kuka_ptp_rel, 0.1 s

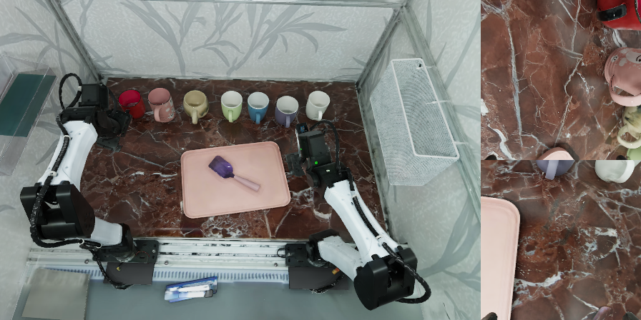R joints 18 58 45 -38 16 -3, 280 -259 176, 65 -7 -76, 18 -96 24, 76. L joints 7 83 72 -54 2 -68, 341 330 185, 41 -1 -91, 87 -30 40, 74. Camera -163 -46 989, 46 -1 -89, 2 -100 2

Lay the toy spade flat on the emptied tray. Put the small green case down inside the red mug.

R: PTP_REL {A1 -2.30, A2 0.29, A3 0.75, A4 -0.61, A5 -1.00, A6 0.14}
L: PTP_REL {A1 -0.14, A2 -3.10, A3 -3.11, A4 0.55, A5 0.03, A6 1.55}
L: GRIP(76.4)
